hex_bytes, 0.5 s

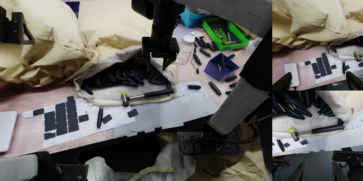R 67 377 340, -3 99 -12, 100 3 1, 48. L -306 246 307, -1 87 49, 100 0 2, 94. Camera 553, 0 84 55, 100 -1 0

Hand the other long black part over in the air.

9ADA0369F8C297F7977BE800800800800800800000
